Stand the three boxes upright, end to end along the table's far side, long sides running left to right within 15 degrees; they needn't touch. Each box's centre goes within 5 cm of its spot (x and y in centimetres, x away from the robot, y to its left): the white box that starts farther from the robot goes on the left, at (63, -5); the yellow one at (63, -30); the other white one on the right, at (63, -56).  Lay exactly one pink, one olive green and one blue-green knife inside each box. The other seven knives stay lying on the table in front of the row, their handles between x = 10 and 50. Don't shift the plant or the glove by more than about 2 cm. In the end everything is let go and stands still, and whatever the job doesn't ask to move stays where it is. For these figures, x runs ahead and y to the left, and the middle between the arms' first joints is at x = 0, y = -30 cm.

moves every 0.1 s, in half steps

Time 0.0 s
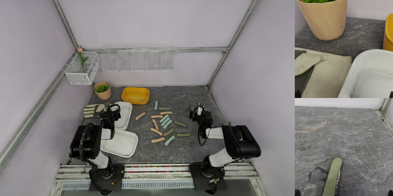C550 R594694383521538590598487483094 L430696384481538590598501521094

R499490498 L501486497
R497480499 L503472497
R488430485495498504500 L518412479490504497500
R479382476491496505500 L529354464483508493500
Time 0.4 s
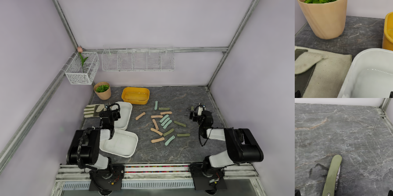C550 R594690381520540589598487484094 L431689383482540590598501520094

R457330456481492511500 L552310439471512489500
R443320436467490514500 L567320410451518488500
R434370405445488513500 L578392380424522489500
R434424383428486511500 L583444359406524492500
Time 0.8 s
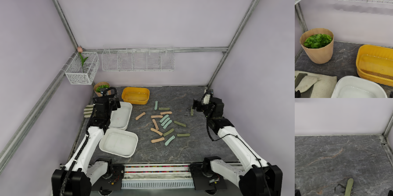C550 R584650376510540591599494492094 L441651377491543590599497511094

R437462372418486508500 L588444343401528496500
R442464368420488503500 L587424335406530498500
R442452370425486499500 L573428342413528502500
R447442370430486495500 L557452352417524506500
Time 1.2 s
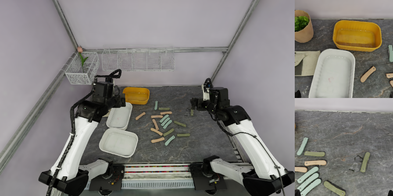C550 R570634361497565576600498506094 L458629360509568573600494493094

R462450382438488493500 L527498380431514510500
R474460392445490490500 L505524407445508511500
R495486415457496488500 L488536432461500510500
R505502437466500489500 L487522453475498507500
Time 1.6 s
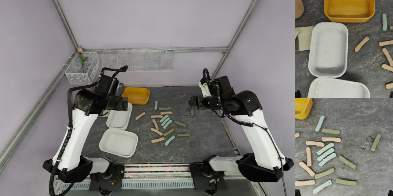C550 R563624351491577563599499515094 L461629349510582556599496488094

R514514457477504489500 L490510472486498503500
R514510474487504492500 L494504483492498503500
R512504485494504494500 L496502489
R510498492 L497500491
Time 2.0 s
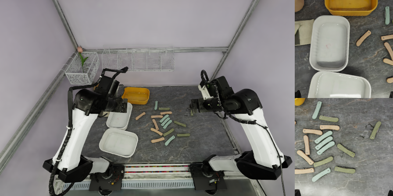C550 R564626346494584555599497514094 L460630346509585552599497489094

R507496495 L495500493
R506494498 L495500493
R506494498 L495498493
R506494500 L495498493
R506494500 L495498493
R504494501 L496498495
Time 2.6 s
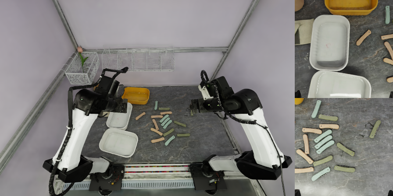C550 R564626346495584554599497514094 L460630346508585552599497489094

R504494501 L496498495
R504494501 L496498495
R506494500 L496500495
R506494498 L497498497
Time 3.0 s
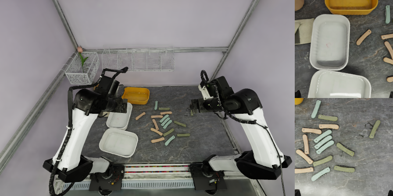C550 R564626346495584554599497514094 L460630346508585551599497489094

R504494499 L497498497
R504496499 L497498497
R504496499 L497498497
R504496499 L497498497
R504496499 L497498497
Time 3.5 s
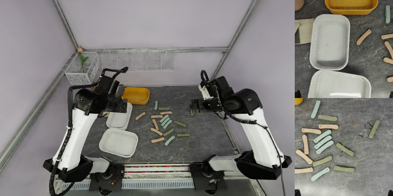C550 R564626346495584555599497514094 L460630346508585551599497489094

R504496499 L497500497
R504496499
R504496499
R504496499
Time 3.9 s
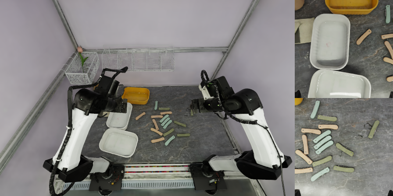C550 R564625345496584555599496513094 L460630346508586551599497489094

R503498501
hold
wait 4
R494504496
R487508492498498501500
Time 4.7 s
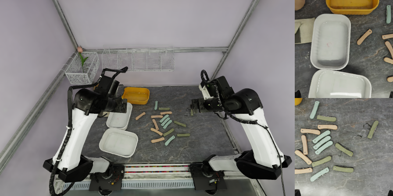C550 R564625345496583555599496513094 L460630346508586551599497490094

R458524477493496505460
R434542464489496506460
R405564449485498505470
R392570441488502507491
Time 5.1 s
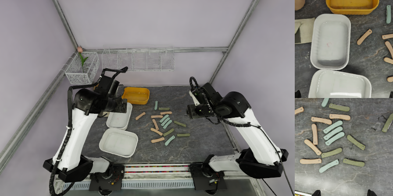C550 R554631340492587550598497520051 L460630346508586551599497490094

R380572439492510507495
R373576444495518508500
R366580448498526507500
R365584449501532508500
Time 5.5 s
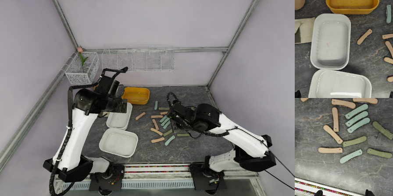C550 R530644325491589544597498523046 L460630346508586551599497490094

R364582447506536511500
R366582446511540513500
R366580446516546515500
R364578447517548517500
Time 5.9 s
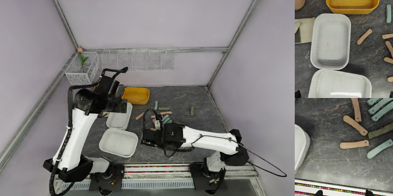C550 R510657315496589546599498513046 L460630346508586551599497490094

R362570448521552522500
R365568449524552525500
R384560455526550525500
R403554461525546523500
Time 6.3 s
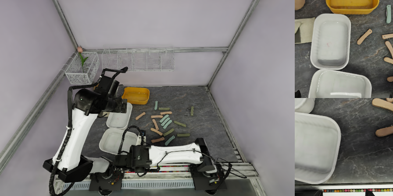C550 R485670304497584554599509493046 L460630346508586551599497490094

R446532481520536514500
R480514497515526507500
R510500509512516498500
R519494512511510494500
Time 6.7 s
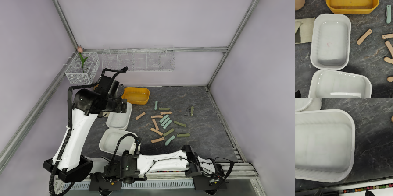C550 R475674300496581559596520479046 L460630346508586551599497490094

R520500514509506490500
R519506510509502488500
R516508509507500489500
R516508509507500489500
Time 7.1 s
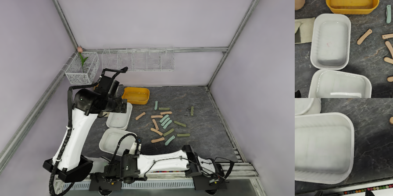C550 R475674301497580560595520478046 L460630346508586551599497490094

R516508509507500489500
R516508509507500489500
R516508509507500489500
R516508509507500489500
R515508507505500490500
R513508506503500490500
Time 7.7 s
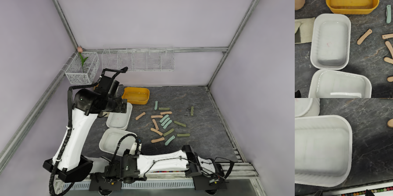C550 R476674302499579561596519478046 L460630346508586551599497490094

R508504504502500493500
R505504502
R503504503
R501504502
